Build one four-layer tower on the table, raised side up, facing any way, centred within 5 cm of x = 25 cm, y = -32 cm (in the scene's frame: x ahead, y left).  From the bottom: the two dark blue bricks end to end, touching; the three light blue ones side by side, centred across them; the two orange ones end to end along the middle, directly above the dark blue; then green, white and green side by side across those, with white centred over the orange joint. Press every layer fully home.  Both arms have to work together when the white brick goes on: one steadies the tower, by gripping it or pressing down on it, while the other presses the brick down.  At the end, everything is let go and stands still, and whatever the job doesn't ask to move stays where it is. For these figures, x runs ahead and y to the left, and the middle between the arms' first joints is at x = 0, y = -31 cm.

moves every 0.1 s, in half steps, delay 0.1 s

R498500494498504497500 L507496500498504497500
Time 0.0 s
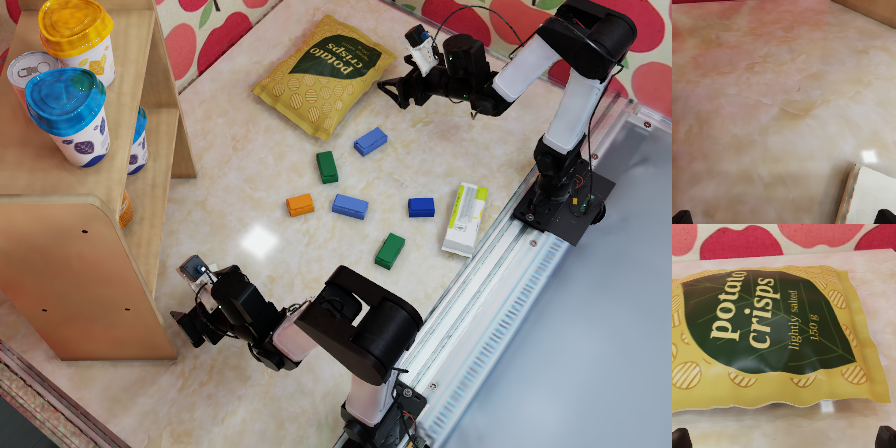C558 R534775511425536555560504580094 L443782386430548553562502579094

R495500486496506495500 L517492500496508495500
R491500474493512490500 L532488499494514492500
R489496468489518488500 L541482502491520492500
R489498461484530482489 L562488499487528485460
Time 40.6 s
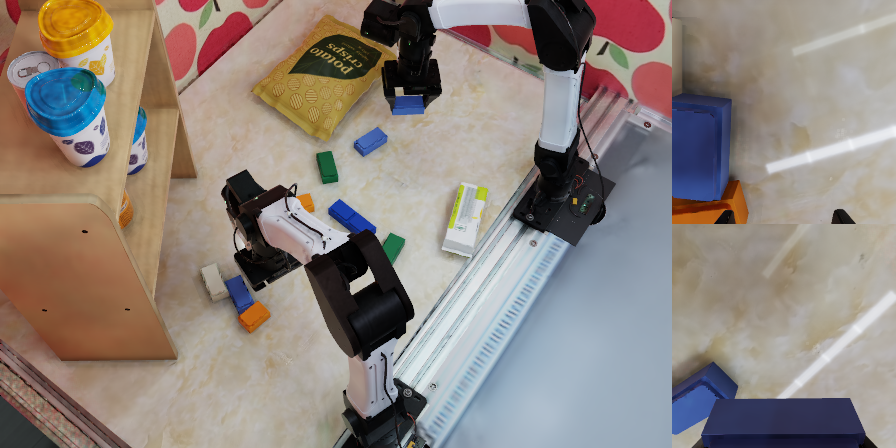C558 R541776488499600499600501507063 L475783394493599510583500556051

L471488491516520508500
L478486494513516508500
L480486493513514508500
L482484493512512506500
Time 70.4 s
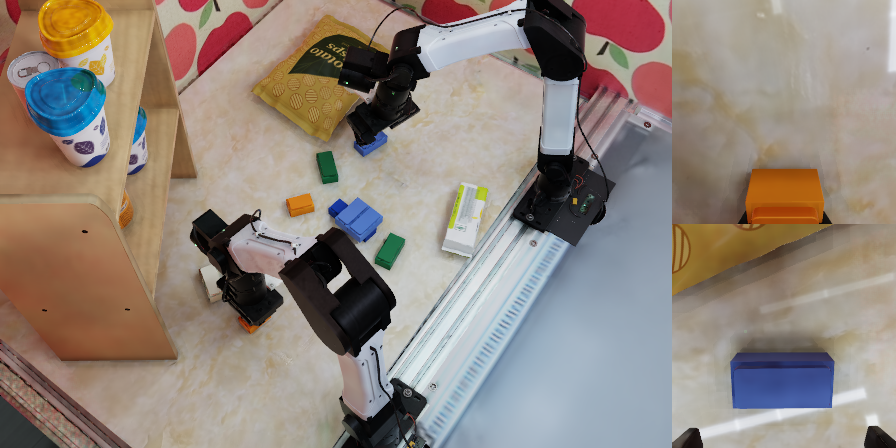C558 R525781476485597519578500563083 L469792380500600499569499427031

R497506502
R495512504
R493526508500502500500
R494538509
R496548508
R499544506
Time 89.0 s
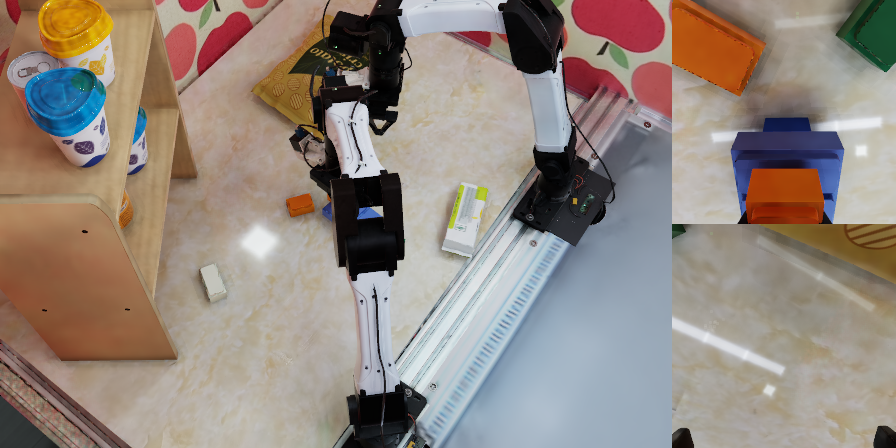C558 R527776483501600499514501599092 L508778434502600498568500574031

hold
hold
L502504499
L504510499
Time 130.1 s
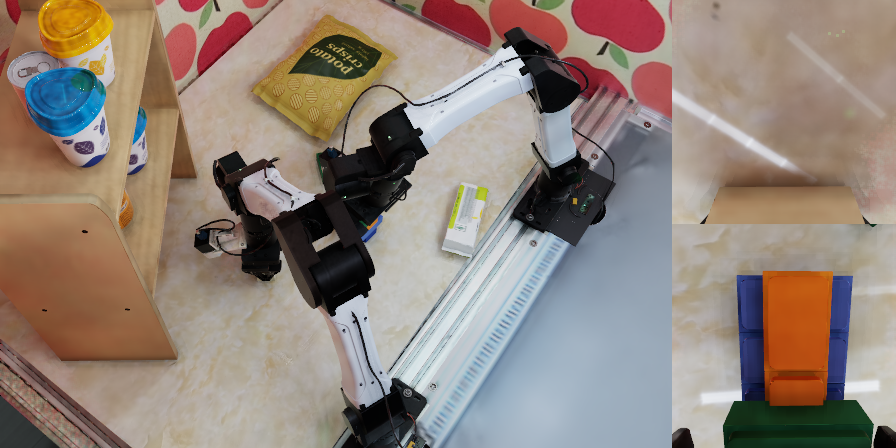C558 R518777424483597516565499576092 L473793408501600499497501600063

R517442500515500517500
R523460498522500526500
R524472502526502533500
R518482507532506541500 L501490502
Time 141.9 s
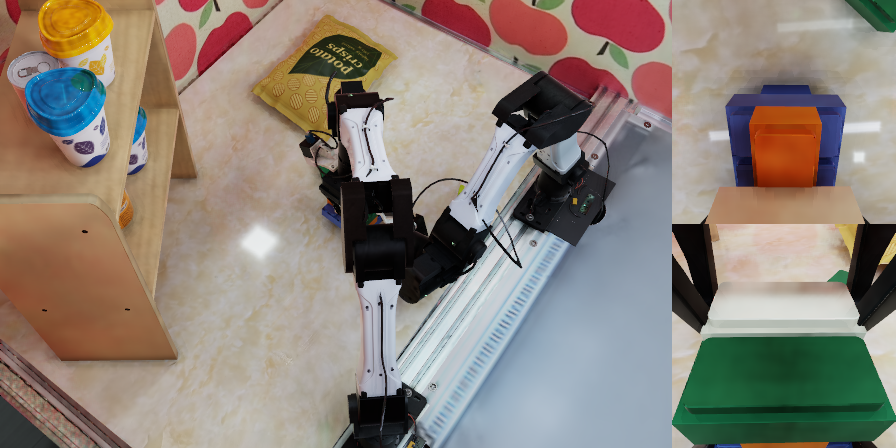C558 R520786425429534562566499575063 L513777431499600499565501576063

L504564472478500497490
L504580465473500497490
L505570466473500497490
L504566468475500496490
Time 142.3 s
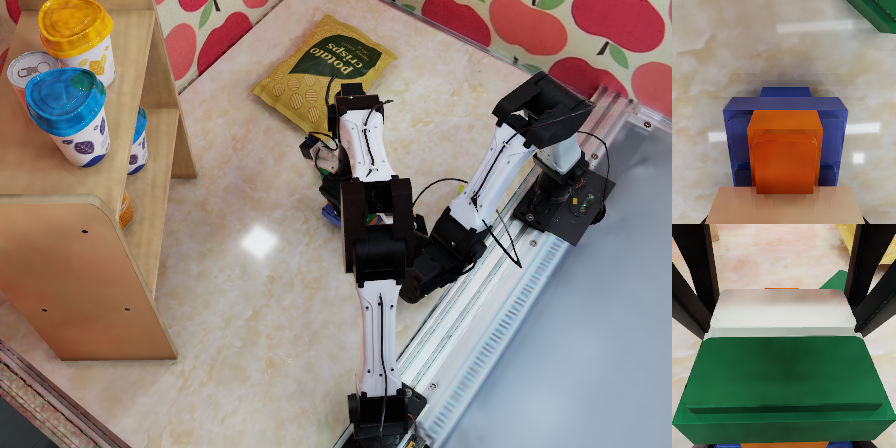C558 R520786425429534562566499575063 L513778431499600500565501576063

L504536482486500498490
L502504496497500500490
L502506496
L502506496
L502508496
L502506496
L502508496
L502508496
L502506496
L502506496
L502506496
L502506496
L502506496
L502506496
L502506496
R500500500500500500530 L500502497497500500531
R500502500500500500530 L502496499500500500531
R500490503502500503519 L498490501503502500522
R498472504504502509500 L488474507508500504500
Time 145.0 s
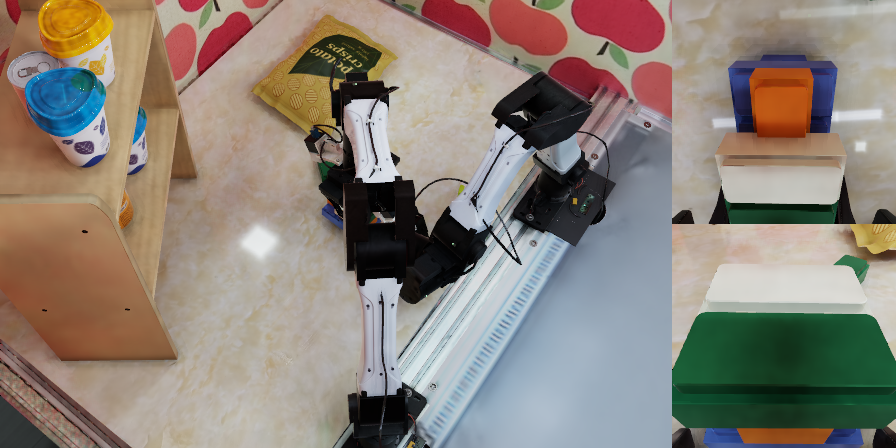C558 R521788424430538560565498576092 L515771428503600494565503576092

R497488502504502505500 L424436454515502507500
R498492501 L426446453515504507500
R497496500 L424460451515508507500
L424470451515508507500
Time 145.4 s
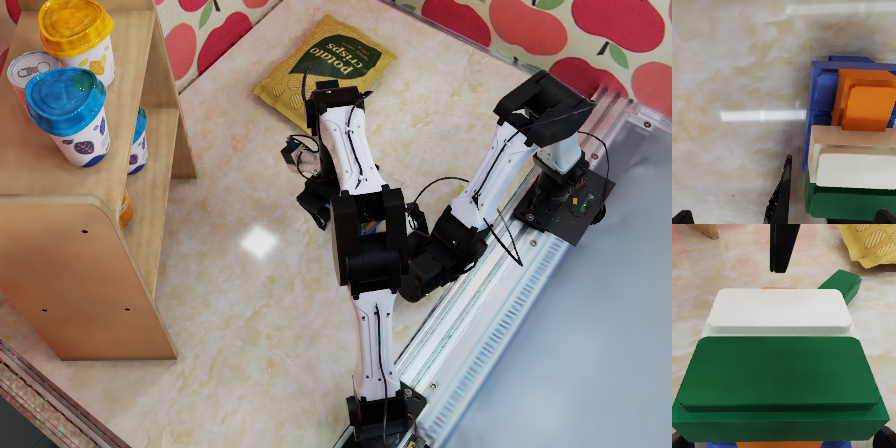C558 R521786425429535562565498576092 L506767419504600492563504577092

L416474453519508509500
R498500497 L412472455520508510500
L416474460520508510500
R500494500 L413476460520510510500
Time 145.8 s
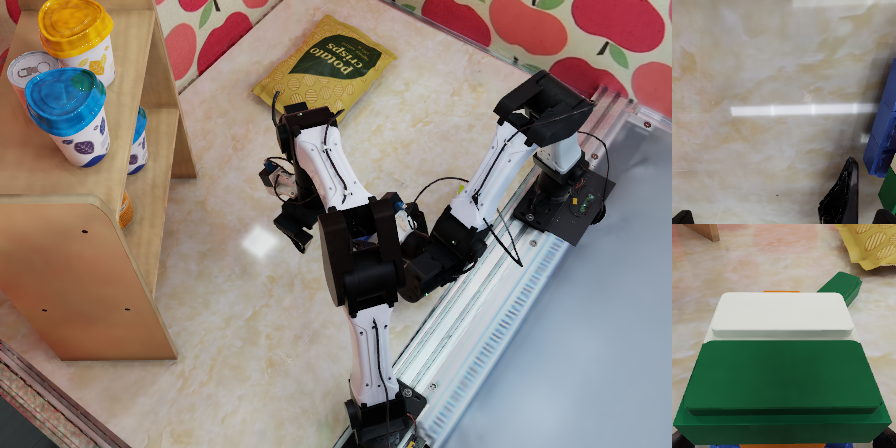C558 R520786425429534562566499576092 L497769408506599491563504577092

R500486500 L414480457518510511500
R500482500 L422478461518510511500
R500456497 L427478464518510514500
R502434499 L429478468518510514500
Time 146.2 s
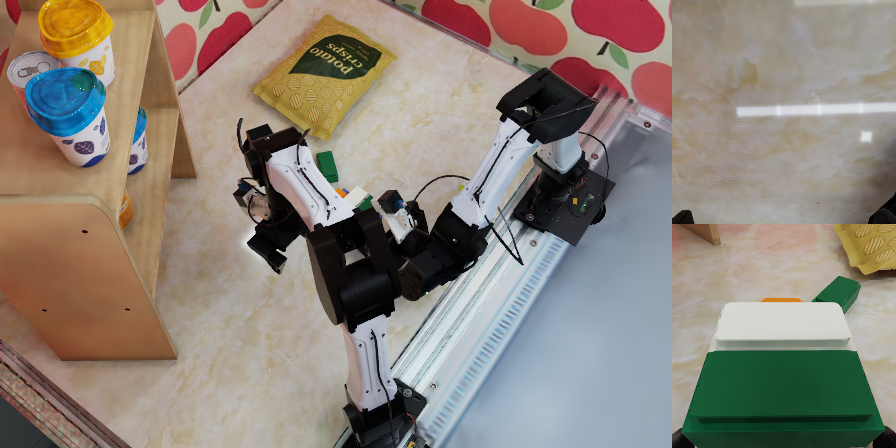C558 R520784424429534562566499576092 L487770399507599492563502577092

R500416500 L438478476518510514500
R502410503 L444476484516508515500
R505440504 L458474496516508515500
R505462514502496489500 L467472502515506514500
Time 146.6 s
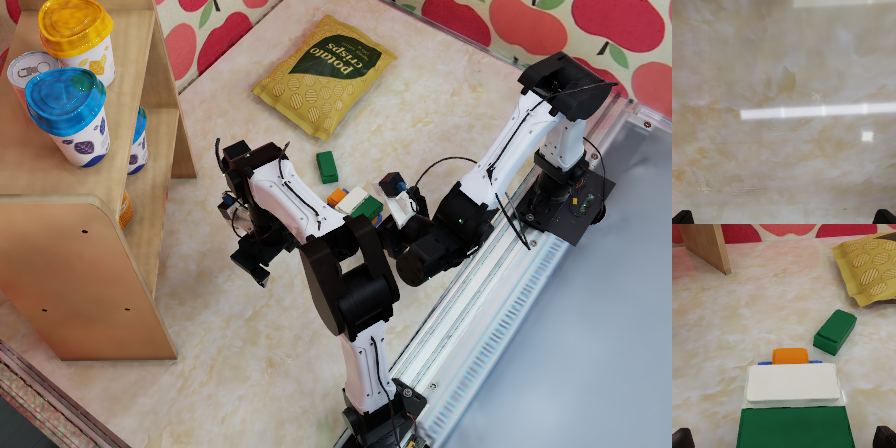C558 R519770423428534561565503576092 L482771394508599493565501576092

R501474522501492484500 L471470504513506515500
R492480533495486479500 L471470504513504515500
R484492542488480474500 L471470504513502515500
R478512541482472466500 L471470504513502515500
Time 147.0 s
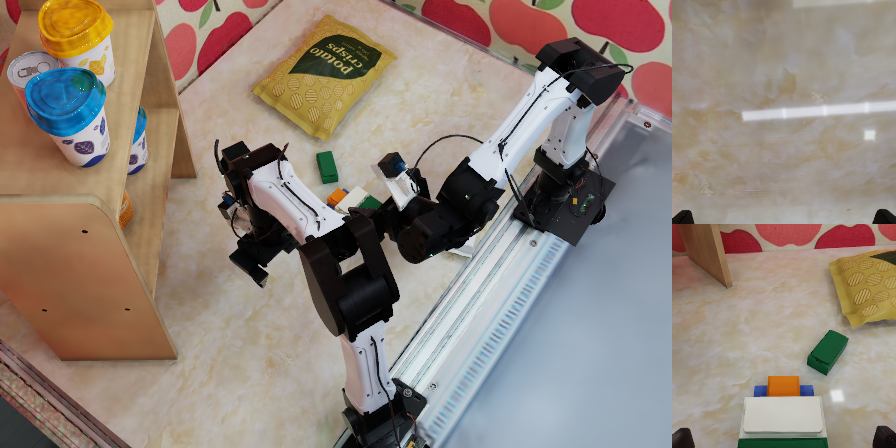C558 R519761428428537559564502577092 L481771394507600494566500575092

R474526532479464461500 L475472503512502513500
R473534520476456458491 L481482501508502511500
R474538512475452456491 L487494502503502508500
R476538505477450455494 L493500500
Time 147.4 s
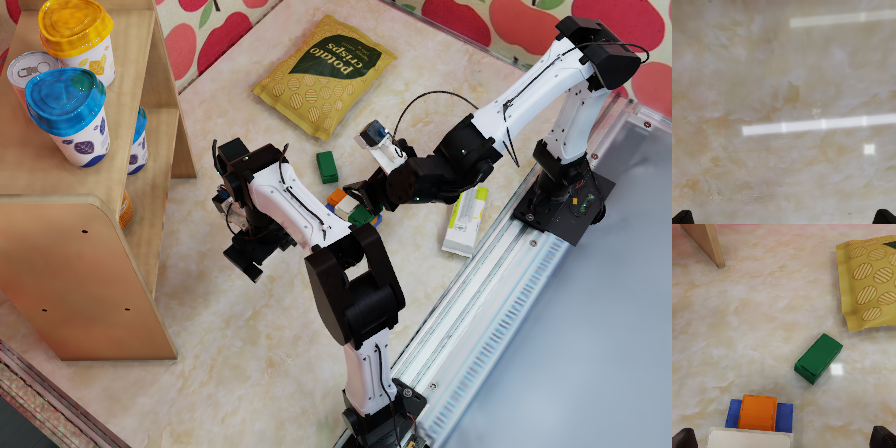C558 R515761437430553548557499582086 L479768395502600500567499575092

R478538501477448455500 L497504500
R479530498477448455500
R476520498475450456500
R478522497477450455500
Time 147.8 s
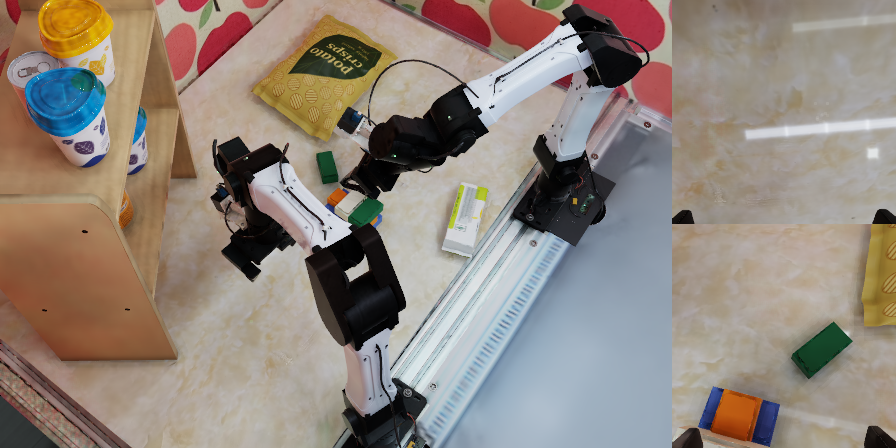C558 R512764443437571532542497591083 L478767395500600500567500574092

R483534497480450453500
R490544497482448449500
R493544500484450447500
R492538503484450447500
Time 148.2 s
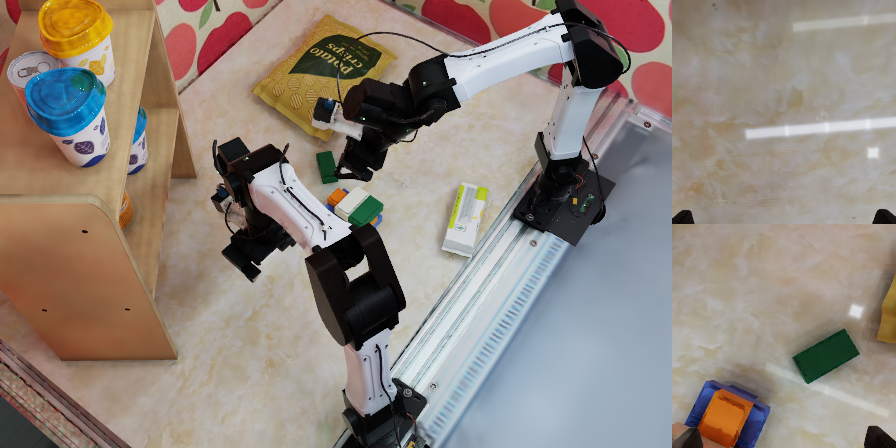C558 R508764448448584516525497597083 L478768395500600499567500574092

R495536506485452449500
R500540510486452448500
R504542512488454447500
R503544518490456445500
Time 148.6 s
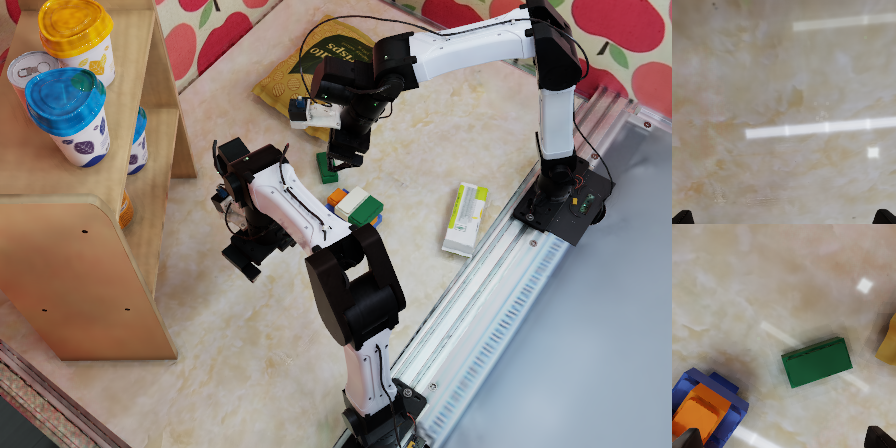C558 R503766453466594507507495600083 L478768395500600499567500574092

R503548520493456446500
R505554524493460450500
R511558522491466454500
R518550511491474464500
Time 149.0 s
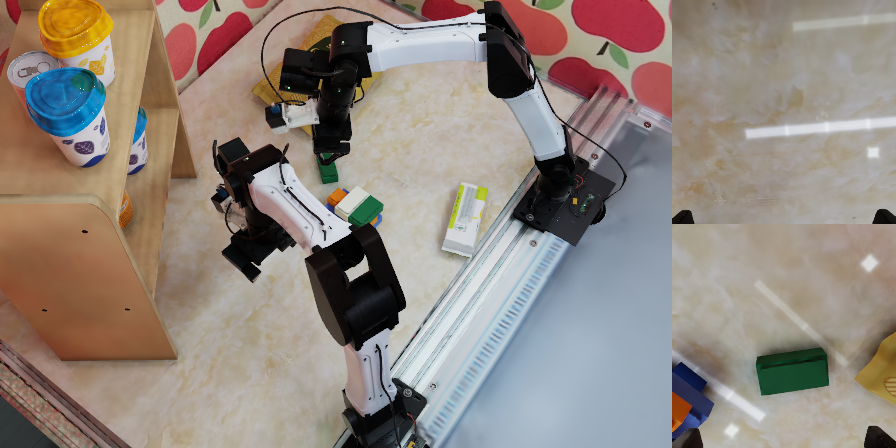C558 R499769459485599504488494599083 L478768395500600499567500574092

R518548504490482473500
R516546498490488480500
R508546497489490485500
R503548498491494487500
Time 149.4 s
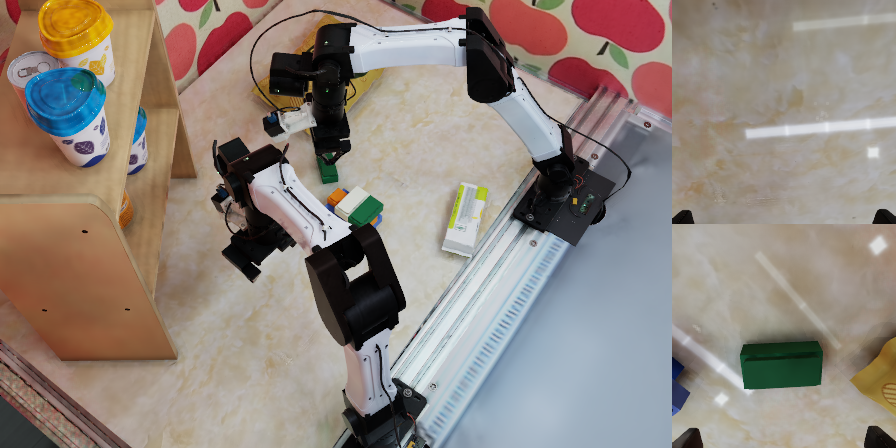C558 R500773461495600504480495598083 L478768395500600499567500574092

R502548499490494490500
R500542497491496492500
R499540496490498493500
R501544494491498494500
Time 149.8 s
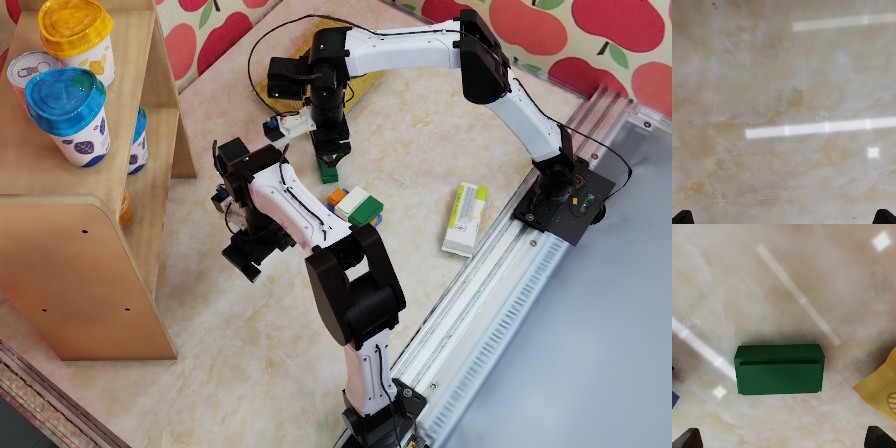C558 R500776462498600504478496597083 L478768395500600499567500574092

R501548494491498494500
R501546494491498494500
R502542493491498494500
R502538493491500494500
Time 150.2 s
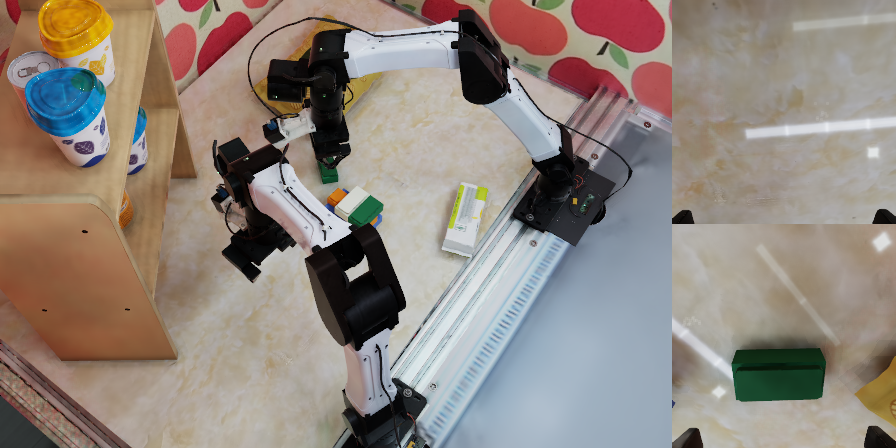C558 R500777462497600504477496597083 L478768395500600499567500574092

R504538492490500493500
R504536492490500493500
R504536492490500493500
R504532492492500493500
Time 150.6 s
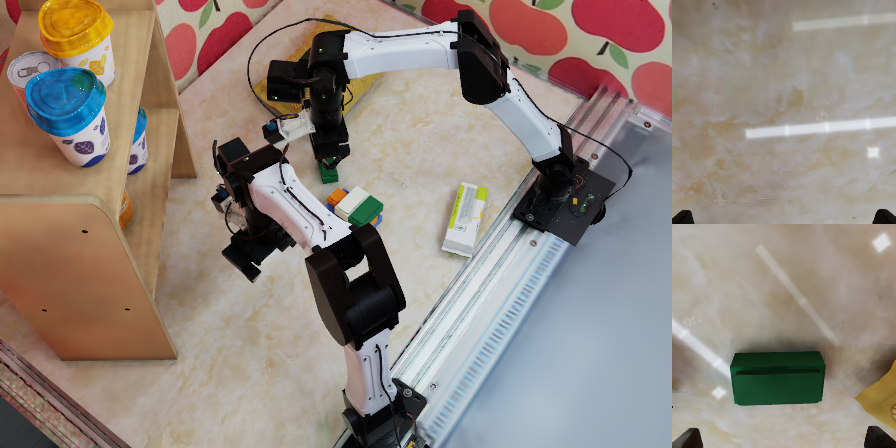C558 R500779462498600503478496597083 L478768395500600499567500574092

R504522492494498495500
R501510494
R499500496
hold
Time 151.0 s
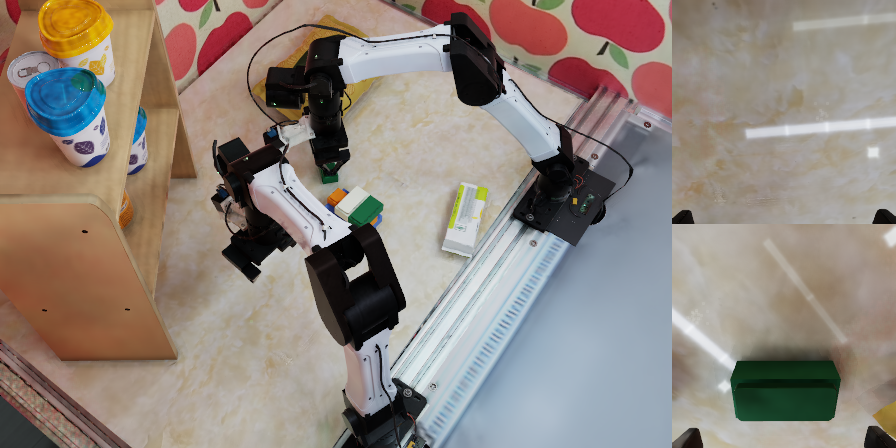C558 R500782462501600500477500597083 L478768395500600499567500574092

hold
hold
hold
R501504502500502500494
R502512503500502500494
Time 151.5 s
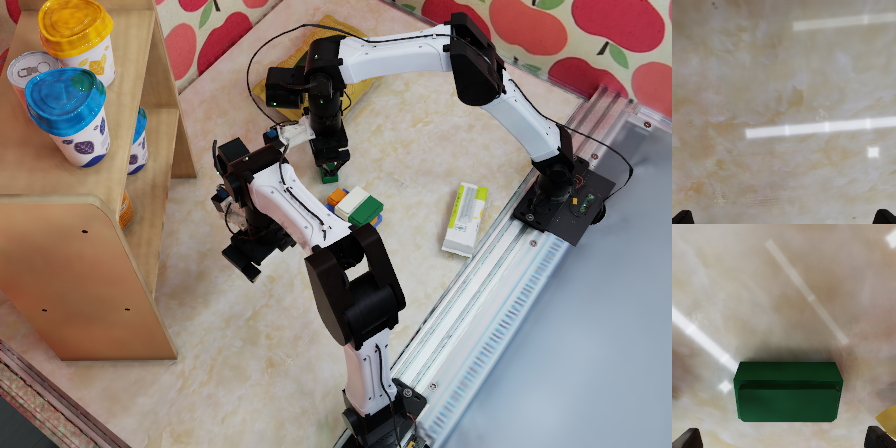C558 R500782461501600500477500597082 L478768395500600499567500574092

R502524503
R502532506
R498530504
R495526504
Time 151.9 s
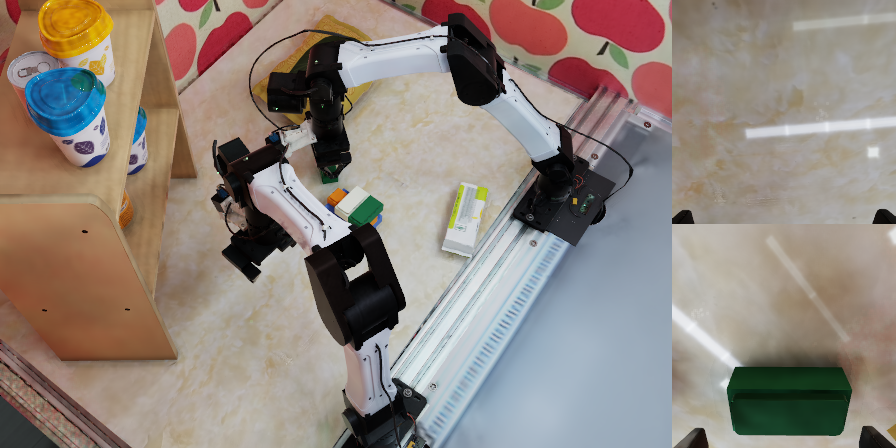C558 R502786462502600500477501597078 L478768395500600499567500574092

R494522502
R494520502
R494520502
R496520501
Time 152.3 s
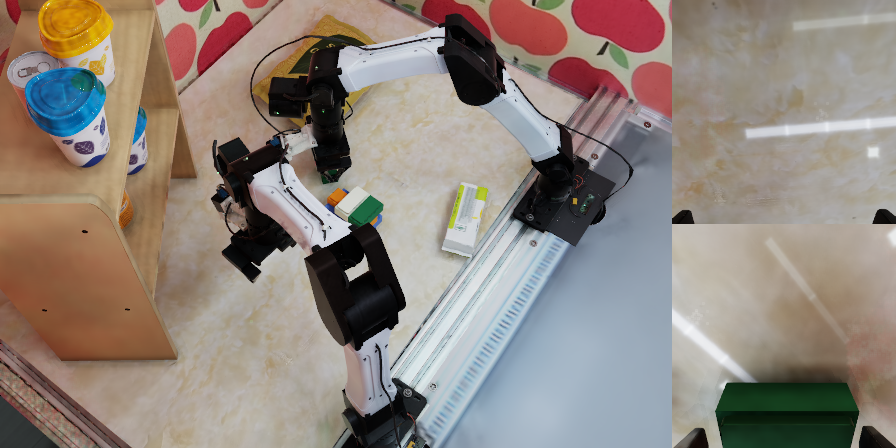C558 R501789462501600500477500597078 L478768395500600499567500574092

R498522501
R498516501
R498510501
R498506501
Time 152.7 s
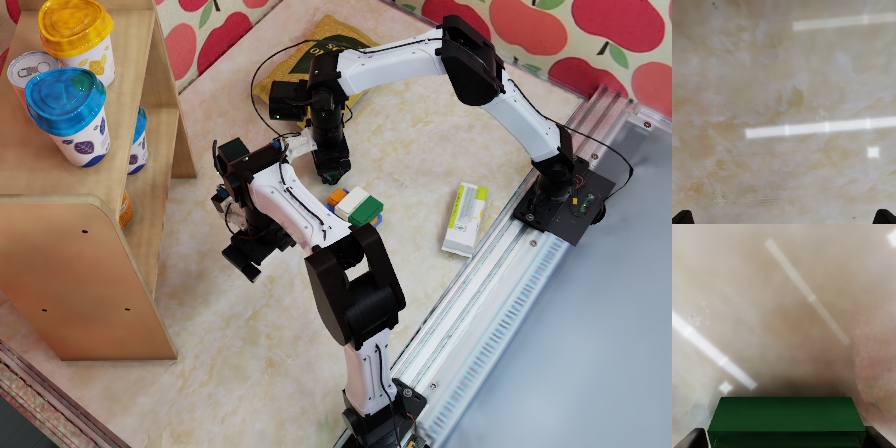C558 R501792462501600500477500597078 L478768395500600499567500574092

R498504501
R500504500
R501504502
R501504502
R503504500
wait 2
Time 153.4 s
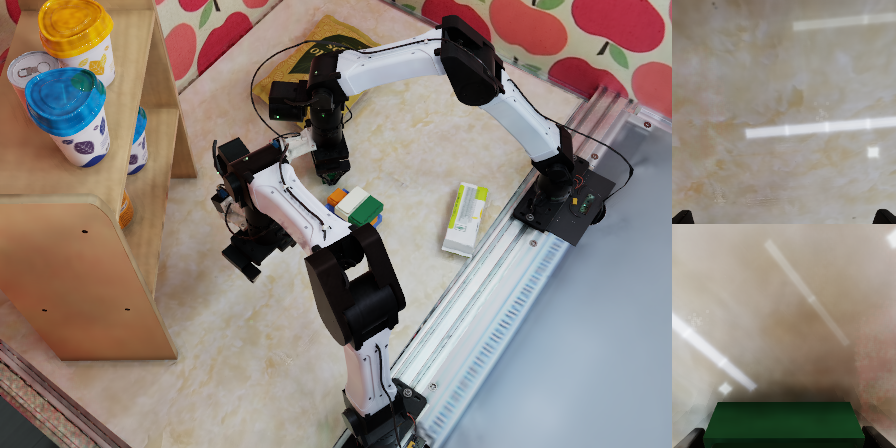C558 R501792462500600500477500597078 L478768395500600499567500574092

hold
hold
R499500498500500500473
R499500498500500500473
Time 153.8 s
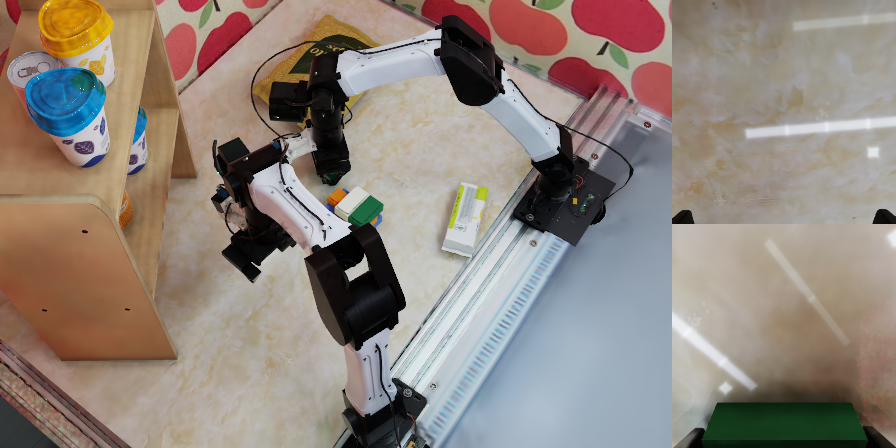C558 R501792462501600500477500597071 L478768395500600499567500574092

R500500500500500500485
R500500500500500500488
R500500500500500500488
R500500500500500500488
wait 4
R499490498
R500480500
R501456494500506500490
R502432489500510500490
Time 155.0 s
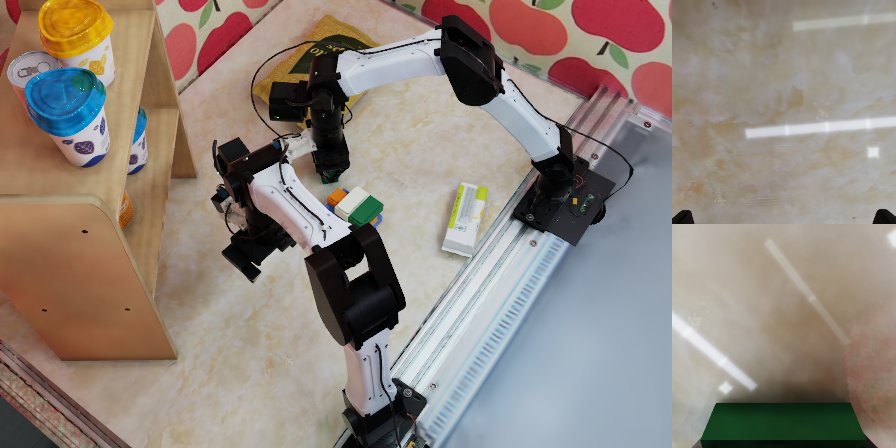C558 R501792462501600500477500597063 L478768395501600499567500574092

R501420477501520502490
R507418465501530502490
R515422457500540500490
R516420448501546502490
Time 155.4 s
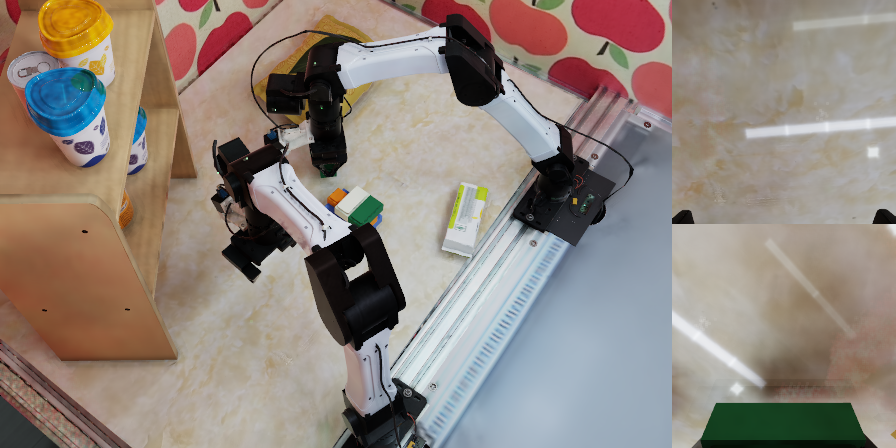C558 R501786461502600500487500599063 L478768395501600499567500574092

R511416447501552504490
R509414451502556509490
R508418457502558509490
R510424460502558509490
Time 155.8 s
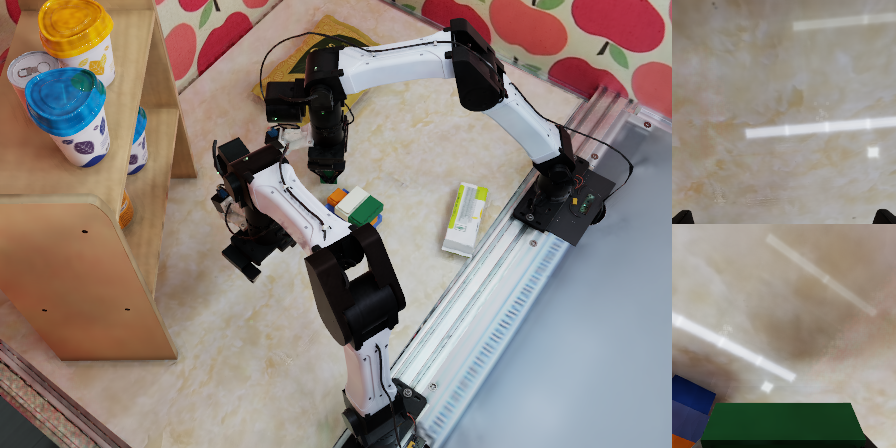C558 R503781454504600500510500599063 L478768395501600499567500574092

R509428458502558509490
R508428457502558509490
R507426452502556509490
R509424451503556510490
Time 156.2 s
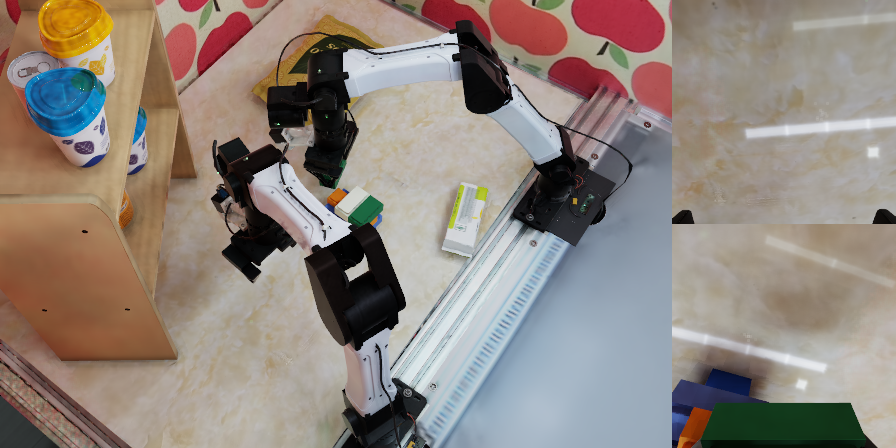C558 R504777448505600499536499593063 L478768395501600499567500574092

R512428449502550509490
R514434455503542508490
R511440465502532509490
R510450473502524509490
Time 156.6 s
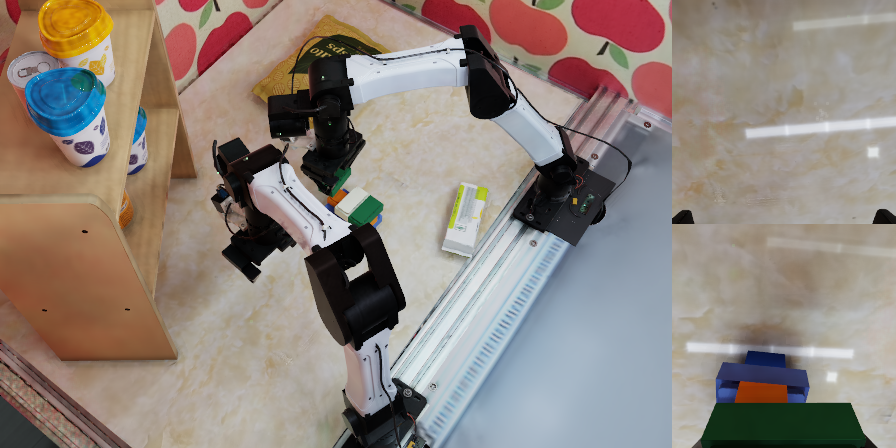C558 R505774441505600499555498583063 L478768395501600499567500574092

R509458478502518509490
R507462480502514509490
R509468478502510509490
R507474482502508509490
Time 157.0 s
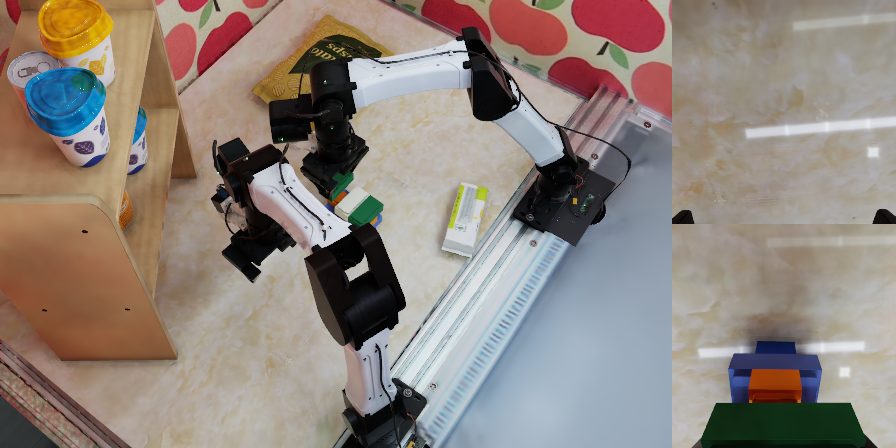C558 R506773438505600499562498578063 L478768395501600499567500574092

R505478486503506510490
R500476490503504510490
R497472492501502512490
R495466494502500513490
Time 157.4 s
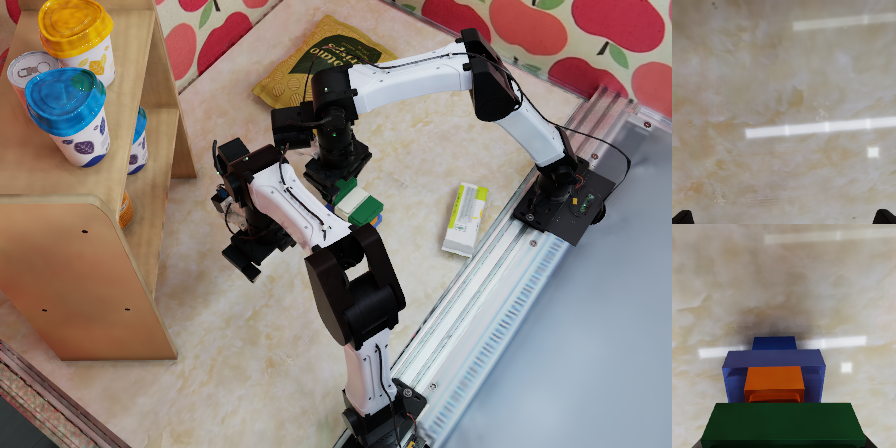C558 R507775437506600499564497576063 L478768395501600499567500574092

R497466492501500512490
R498464494503500510490
R498462494503500510490
R498462494503500510490
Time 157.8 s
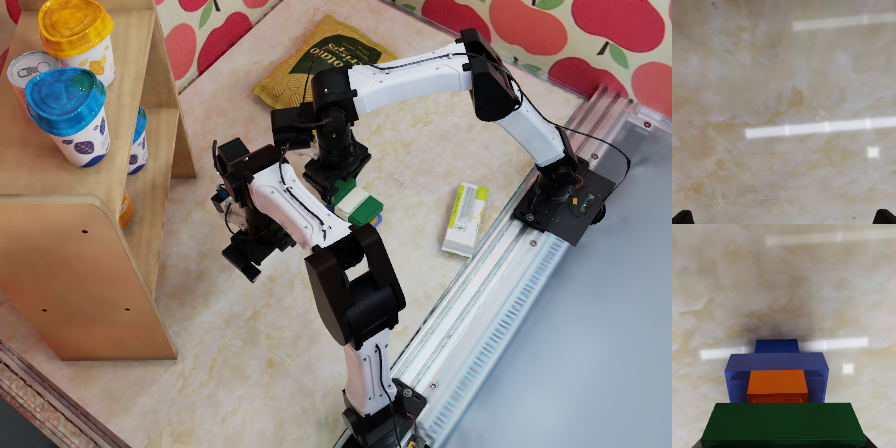C558 R507775437505600499565497576063 L478768395501600499567500574092

R498466494503500510490
R499476498503500508490
R500490503
R499502506
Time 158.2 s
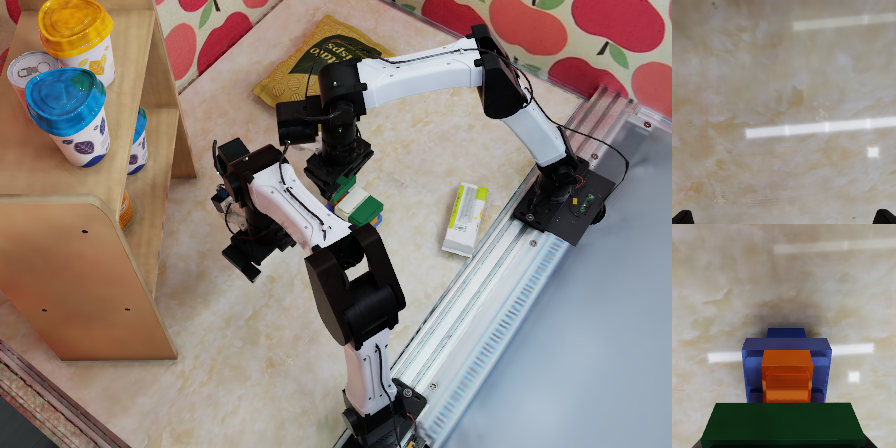C558 R506770436500600499565501576063 L478768395501600499567500574092

R501506504
R500506503
R500506503
R500506500
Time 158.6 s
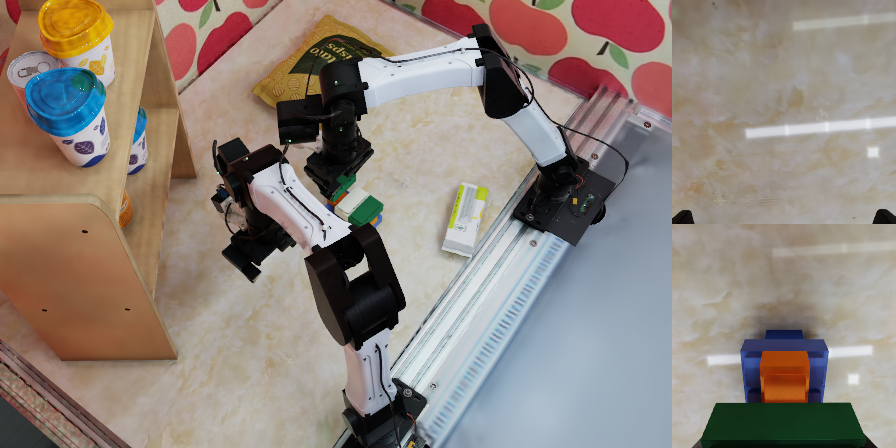C558 R506770436500600500565500576063 L478768395501600499567500574092

R500506500
R500506500
R500506500
R500506500
R500506500
R499506506
R497506512499502498490
R497510510
R498516507
R499526506
R499532506
R499534506
R495524506
R494520502
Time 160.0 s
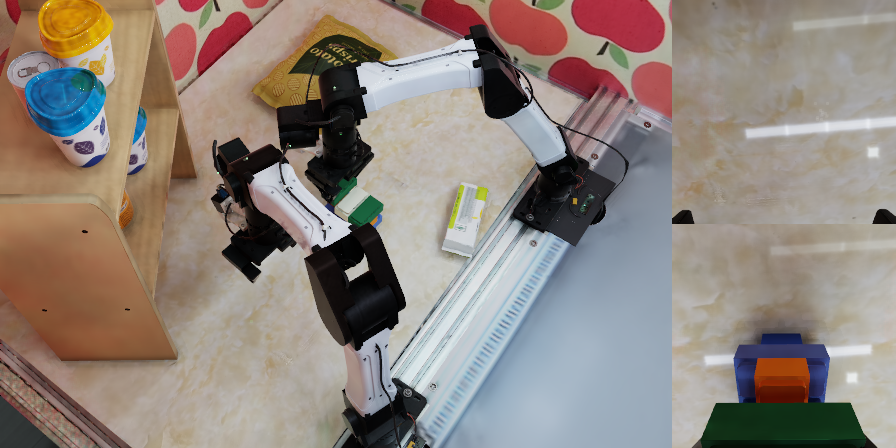C558 R507773436501600500565499576063 L478768395501600499567500574092

R497522500
R500522500
R502520499
R502514496
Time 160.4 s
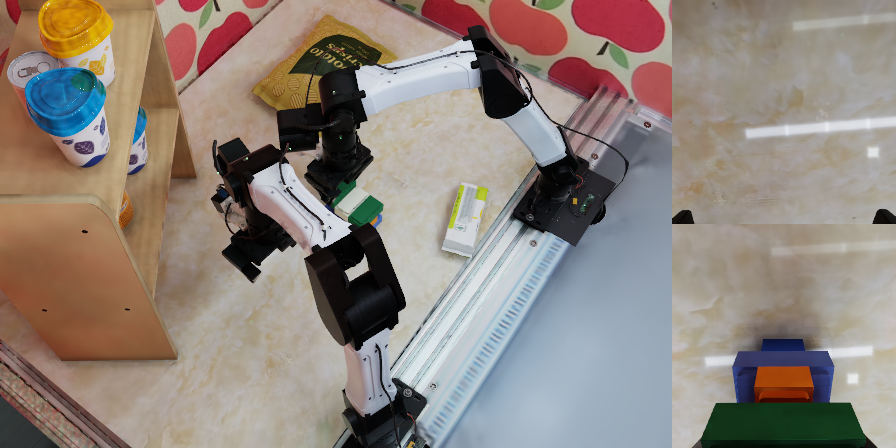C558 R507775436500600500565500576063 L478768395501600499567500574092

R504512495
R505510496
R503506498
hold
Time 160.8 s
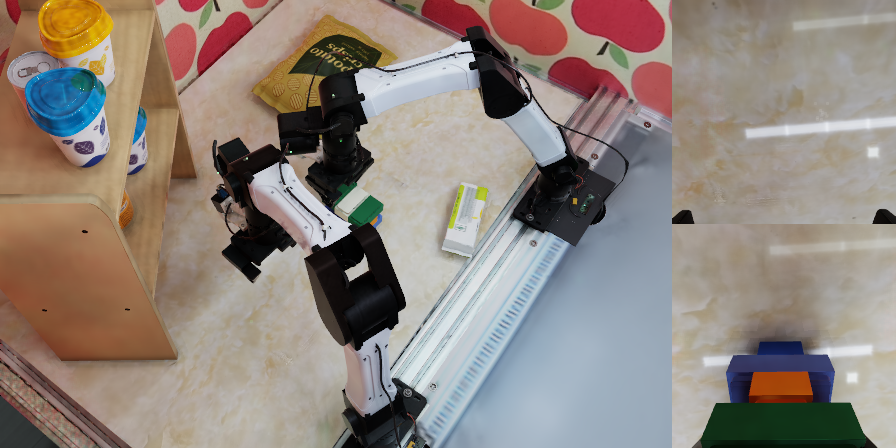C558 R507777436501600500565499576063 L478768395501600499567500574093

hold
hold
hold
hold
R500502497
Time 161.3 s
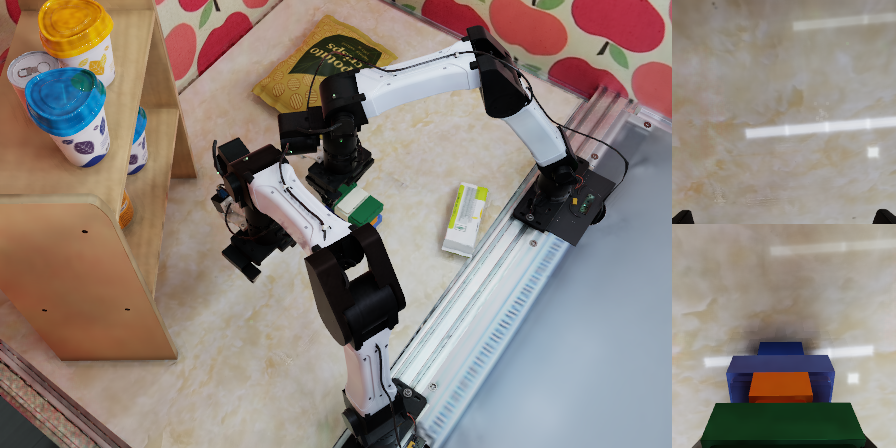C558 R507777436500600500565500576063 L478768395501600499567500574093

R500502497
R500502497
R499502498
hold
hold
hold
R499502498
R498502497
R498502497
R498502497
R498502497
R498502497
R498502497
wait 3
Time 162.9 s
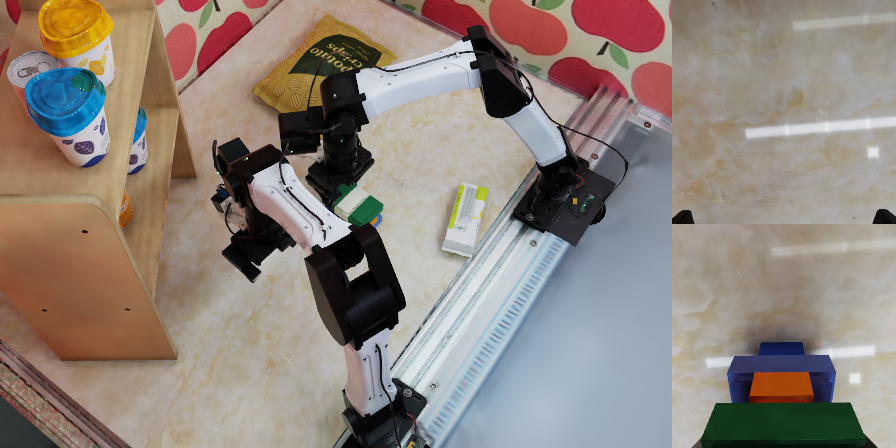C558 R507777436500600500566500576063 L478768395501600499567500574093

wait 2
R503512500500498497490
R508522501502498493490
R514536502502498489490
R520550503502498486490
R527568503502498479490
R535580504504498475490
